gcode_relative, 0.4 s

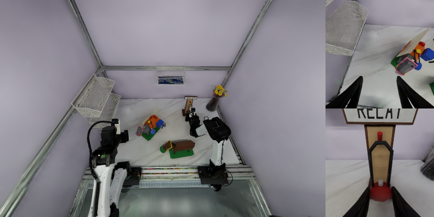R 484 -209 92, 98 -1 -17, -1 -100 2, 41. L 202 325 249, 77 8 -64, 10 -99 0, 71. Camera -125 63 892, 63 -2 -77, -1 -100 1

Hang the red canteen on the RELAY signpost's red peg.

T1 G91 G1 X0.1 Y-0.5 Z-0.7 A0.1 B0.3 C0.0 S0.0
T2 G91 G1 X0.0 Y0.0 Z0.0 A0.0 B0.0 C0.0 S71.3
